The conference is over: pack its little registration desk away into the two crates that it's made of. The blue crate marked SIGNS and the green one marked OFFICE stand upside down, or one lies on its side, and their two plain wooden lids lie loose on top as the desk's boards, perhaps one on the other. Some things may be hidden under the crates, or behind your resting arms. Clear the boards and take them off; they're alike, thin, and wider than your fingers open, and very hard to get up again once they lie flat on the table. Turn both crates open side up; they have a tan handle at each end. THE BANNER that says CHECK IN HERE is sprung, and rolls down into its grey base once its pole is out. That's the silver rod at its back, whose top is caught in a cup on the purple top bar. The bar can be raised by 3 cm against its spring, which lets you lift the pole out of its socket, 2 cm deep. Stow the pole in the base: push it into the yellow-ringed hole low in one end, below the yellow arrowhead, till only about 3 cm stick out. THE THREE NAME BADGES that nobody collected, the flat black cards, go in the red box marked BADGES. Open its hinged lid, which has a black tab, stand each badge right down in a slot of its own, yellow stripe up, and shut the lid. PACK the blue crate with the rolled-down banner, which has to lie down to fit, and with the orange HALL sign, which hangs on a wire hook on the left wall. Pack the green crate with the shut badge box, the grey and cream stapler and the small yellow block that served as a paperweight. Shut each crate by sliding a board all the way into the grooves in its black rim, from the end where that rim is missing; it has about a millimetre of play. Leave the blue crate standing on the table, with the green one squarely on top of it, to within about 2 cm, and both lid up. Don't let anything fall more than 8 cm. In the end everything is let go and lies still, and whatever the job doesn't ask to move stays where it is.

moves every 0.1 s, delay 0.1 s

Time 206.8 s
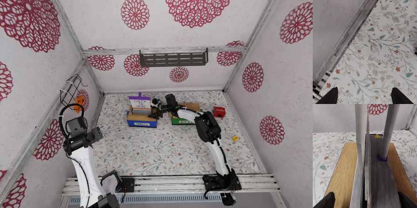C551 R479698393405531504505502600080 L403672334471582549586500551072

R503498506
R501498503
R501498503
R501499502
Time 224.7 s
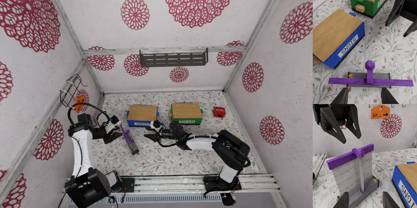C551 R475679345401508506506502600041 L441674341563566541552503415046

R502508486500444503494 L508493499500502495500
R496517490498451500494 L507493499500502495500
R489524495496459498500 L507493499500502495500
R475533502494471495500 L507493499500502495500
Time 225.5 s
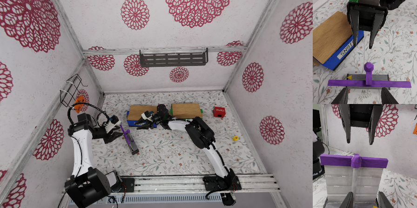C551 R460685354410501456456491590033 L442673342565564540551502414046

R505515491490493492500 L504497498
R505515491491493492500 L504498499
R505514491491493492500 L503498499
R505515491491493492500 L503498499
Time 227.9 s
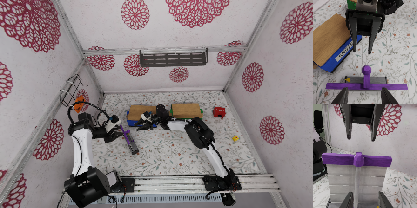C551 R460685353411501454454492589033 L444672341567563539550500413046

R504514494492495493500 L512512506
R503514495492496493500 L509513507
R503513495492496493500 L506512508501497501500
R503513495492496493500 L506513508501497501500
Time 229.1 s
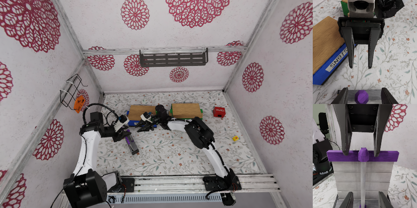C551 R461687351413503451451499587033 L453679345570562536548497412046

R501505500 L496507502501497503500
R500505500 L495506502501497503500
R500505500 L495506501501498503500
R500505500 L496506501501498504500
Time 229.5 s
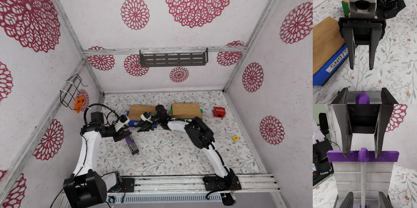C551 R461687351413503451451499587033 L453679346570561537549498413046

R501505500 L496506501501498504500
R501505500 L496506501501498503500
R500505500 L495506500501498503500
R500504500 L496506500501498503500
R500504500 L496506500501498503500
R501503500 L496506500500498503500
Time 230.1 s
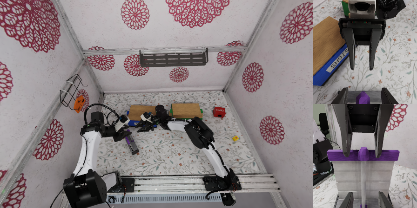C551 R461688351413503451451500587033 L453679346570562537549498413046

R501503500 L495506500501498503500
R500503500 L495506500500498503500
R500502500 L496506500500498503500
R500502501 L496506500500498503500
R500502500 L496506500500498503500
L495506500500498503500
L496506500500498503500
L496506500501498503500
L495506500500498503500
L496506500500498503500
L496506500500498503500
L495506500500498503500
L495506500500498503500
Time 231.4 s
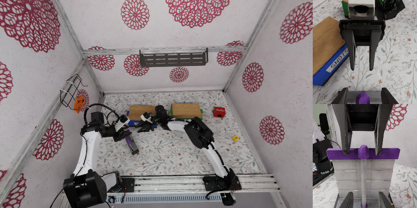C551 R461688351413503451451501587033 L453679346569562537549498413046

L496506500500498503500
L496506500501497503500
L495507501501497503500
L495507501501497503500
L495506501501497503500
L495506501500497503500
L495506501500497503500
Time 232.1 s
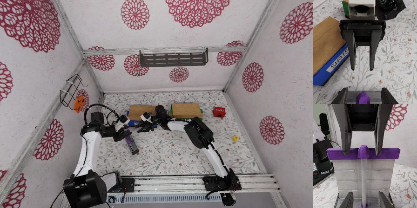C551 R461688351413503451451501587033 L453679346569561538549498413046

L495506501500497503500
L495506501501497503500
L495506501501498503500
L495506500501498504500
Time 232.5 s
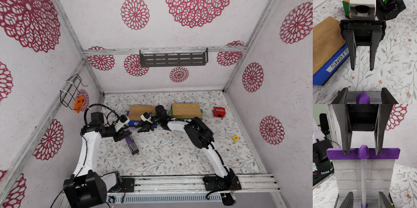C551 R461688351413503451451501587033 L453679346569561538550498413045

L495506500501498504500
L496506500501498503500
L496506500501498503500
L496506500501498503500
L496506500501498503500
L495506501501498503500
L495506501501498503500
L496505501500498503500
L496505501501498503500
L496504501500498503500
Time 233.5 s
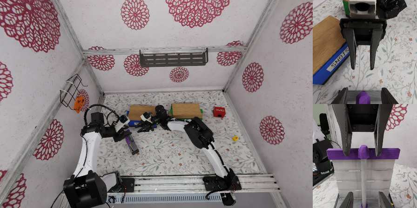C551 R461688351413503451451501587033 L453679346569562538550498413045

L497504501
L497504501
L497503501
L497503501
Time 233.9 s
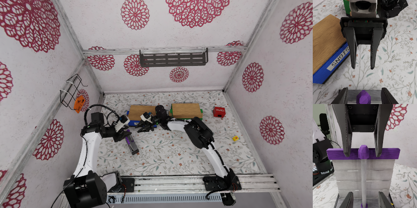C551 R461688351413503451451501587033 L453680346568562538550498414045

L497503501
L497503501
L497503501
R488500494 L498503500
R465501479500498500500 L498502500
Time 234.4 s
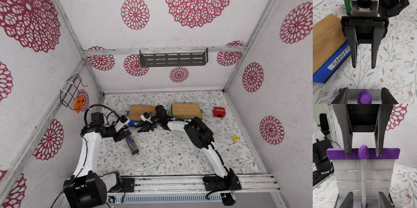C551 R461688351413503450450501587033 L452680346567563539551499414045

R454501471 L499502500
R464503476
R483504489498502498500
R496503505499504498500
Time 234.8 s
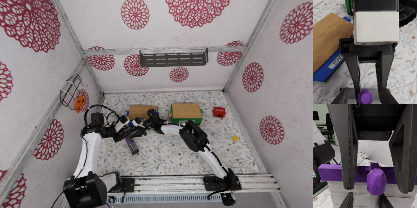C551 R449688340417503444444500583033 L452680346566563539551500414045

R501502513499505499500
R501502511500504499500
R500501508500504500500
R500501507500503500500
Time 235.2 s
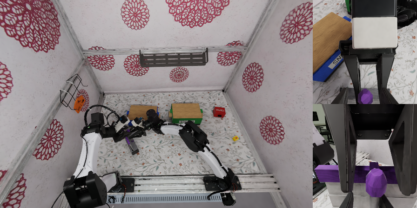C551 R449689341416503446446502584033 L452680346566564539551500414045

R500501507501503500500
R500501507501503500500
R500500507501503500500
R500500507501503501500
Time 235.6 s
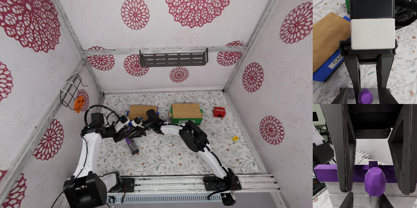C551 R449689341416504446446503584033 L452681346566564539551500414045

R500499507501503501500
R500499507501503501500
R500499507502503501500
R500499507502503501500
R500499507501503501500
R500499507502503502500
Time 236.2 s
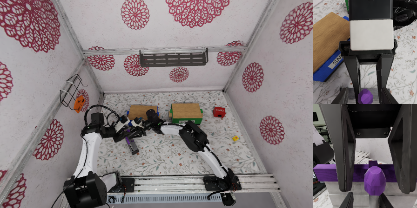C551 R449689341416504446446503584033 L452681346566564539551500414045

R500499507502503502500
R500499507502503502500
R500499507502503501500
R500499507501503501500
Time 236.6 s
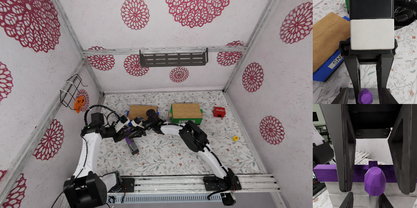C551 R449689341416504446446503584033 L452681346566564539551500414045

R500499507501503501500
R500499507501503501500
R500499507502503501500
R500499507501503501500
R500499506501503501500
R500499505501502501500
R500499505501502501500
R500499505
R500499505
R500499505
R500499505
R501500505
R500500504
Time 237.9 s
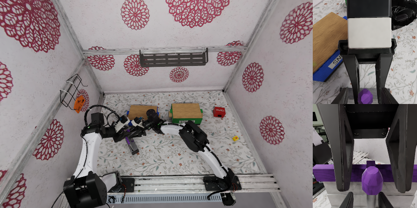C551 R449689342415504447447503585033 L452681346566564539551500414045

R500500503
hold
hold
hold
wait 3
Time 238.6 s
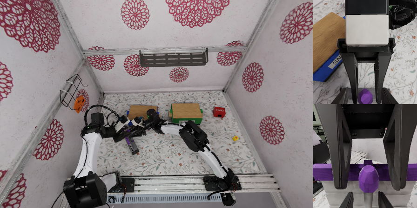C551 R449689343415504448448502585033 L452681346566564539551500414045

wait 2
R500500500501500500495 L500500500501500500495
R500500500501500500495 L500500500500500500495
R500500500500500500495 L500500500500500500495
R501500500500500500495 L500499500500500500495
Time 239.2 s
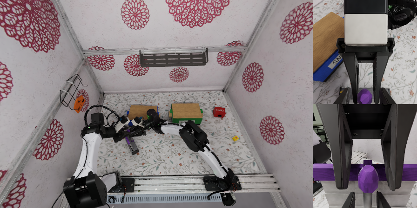C551 R449689343415504448448502585028 L452681346566564540551500414040

R501500500500500500495 L500499501500500500495
R500500500500500500495 L500499500500500500495
R500500500500500500495 L500499501500500500495
R500500499500500500495 L500499500500500500495
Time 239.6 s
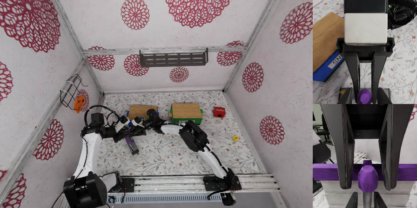C551 R449689343415504448448502585019 L452681346566564540551500414032

R500500499500500500495 L500499500500500500495
R500500499500500500495 L500499501500500500495
R500501499500500500495 L500499501500500500495
R501501499500500500495 L500499501500500500495
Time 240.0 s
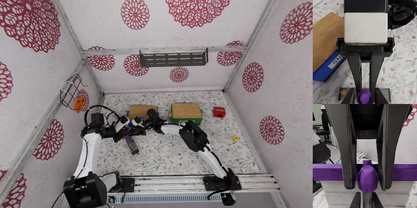C551 R449689343415503448448501586012 L452681346566564540551500414025

R501501499500500500495 L500499500500500500495
R501501499500500500495 L500499500500500500495
R501501498500499500495 L500499500500500500495
R501501498500499500495 L500499501500500500495
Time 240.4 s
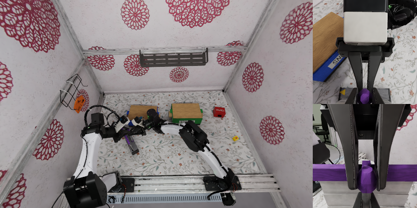C551 R449689343414503449449501586009 L452681346566564540551500414019

R501501498500499500495 L500499500500500500495
R501501498500499500509 L500499501501500500495
R501501498 L499499501500500500495
R501501499 L500499501500500500495
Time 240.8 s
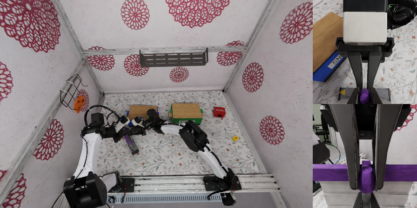C551 R449689343414503449449501586009 L452681346566564539551500414017

R501496499 L500494501500500500509
R501491499 L499490501
R501487499 L499485501
R501482499 L500481501
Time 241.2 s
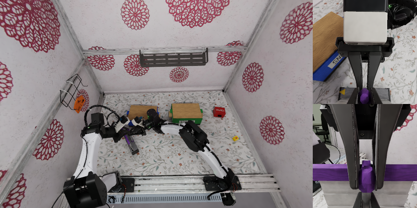C551 R449688343414503449449501586009 L452680345566564539552499414017

R501478499 L501478501
R501473499 L501476501
R501474499 L501481502
R502474498 L502485502502501498500
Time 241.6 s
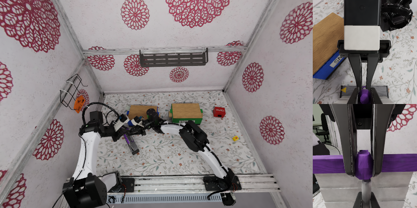C551 R449688344414504449449503586009 L452676345565565539552499415017

R502474498 L502489503502501498500
R502474498 L502490503502501498500
R502474498 L502490503502501498500
R502474498 L501490503502501498500
R502474498 L502490503502501498500
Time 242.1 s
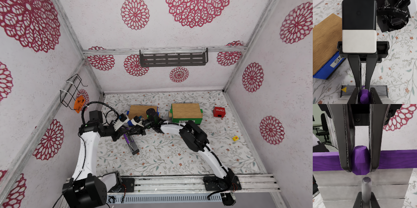C551 R449688344414504449449504586009 L452676345565566539552499415017

R502476498 L501491504503501498500
R502481498 L502492503503501498500
R501489499 L501493503502501498500
R501490498 L501494503
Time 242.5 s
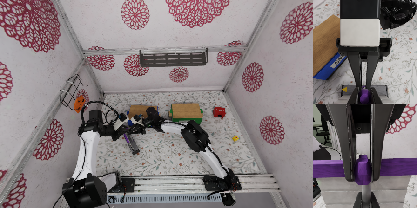C551 R449685344414504449449504586009 L452675345565565539552499415017

R501490498 L501494503
R501490499 L502494503
R501490498 L502494503
R501490498 L501494503502501498500
R501490498 L501494503502501498500
R501490498 L501494503
R501490499 L502494503502501498500
R501491498 L502494503502501498500
R500491498 L502495503
R500492498 L501496503
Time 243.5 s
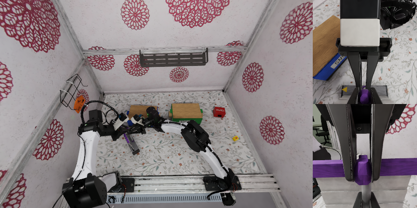C551 R449684344414504449449503586009 L452674345566565539552499414017

R500492498 L501496502
R500492498 L501496502
R500492498 L502496502
R500492498 L502496502
R500493498 L502496502
R500493498 L501497502
R500494499 L501497502
R500494499 L501498502
R500495499 L501498502
R500495499 L501498502
R500494499 L501498502
R500495499 L501498502
R500495499 L500498502
R500494499 L500498502
R500495499 L501498502
R500495499 L501498502
R500495499 L501499502
R500495499 L501499502
R500495499 L501499502
R500495499 L501499502
R500496499 L500499502
R500496499
R500496499
R500496499
R501497500503500497490 L501500501501501500490
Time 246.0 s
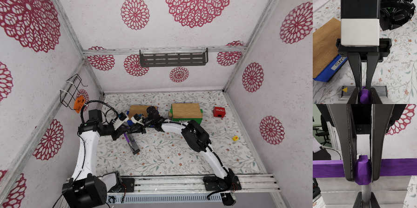C551 R449683344414504449449503586009 L452673345567564539551499414017

R502498500505500493492
R502500501507500490493
R503501500509500488493
R502505499509500488493 L499503500
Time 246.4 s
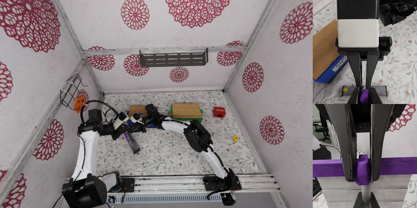C551 R450682345415513449449503586009 L452672346567563540551501414017

R503507498508500488493 L499504499
R503512497506499492493 L500504498
R503515496503499495493 L500504498
R502517495501498497493 L500504498
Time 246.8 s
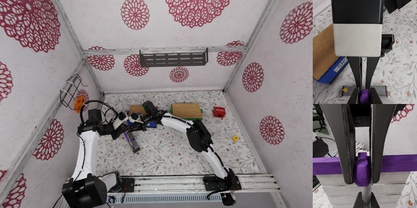C551 R450683346416523452450500587009 L452672346567562541551501414017

R501517494499498497493 L500504498
R502519494498498497493 L500504498
R502522493498498497493 L500503498
R502525493498498496493 L500503498
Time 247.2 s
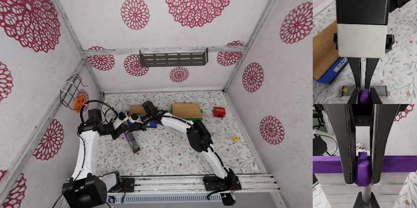C551 R450683346415523452450498587009 L452672346567562540551501414017

R502526493497498496493 L500503498
R502526493497498496493 L500503498
R502526493496498495493 L500503498
R502526493496498495493 L500502498
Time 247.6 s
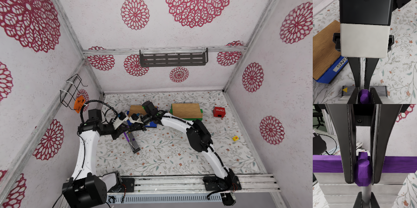C551 R450683347415523452450496587009 L452673346567563540551500414017

R502525493496498495493 L500502498
R502526493495498495493 L500502498
R502526493495498495493 L500502498
R502526493495498495493 L500502498
R502525493495498494493 L500502498
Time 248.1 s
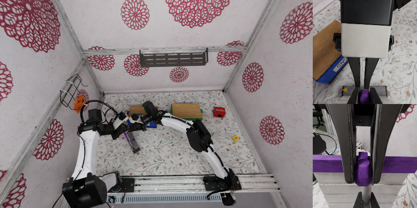C551 R450683347415523452450496587009 L452673346567563540551500414017

R502526493495498494493 L500502498
R502525493495499494493 L500502498
R502524494495499495493
R502524494495499495493
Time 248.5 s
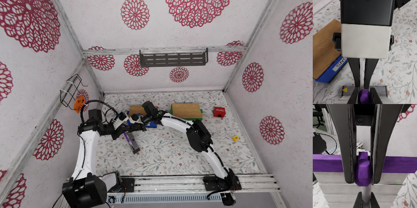C551 R450684346415523452450495586009 L452673346567563539551500414017

R502522495495499494493
R503522495495499494493
R503521495495499494493
R503521495495499494493
R503521495495499494493
R503521495495499494493
R503521495495499494493
R503521495495499494493
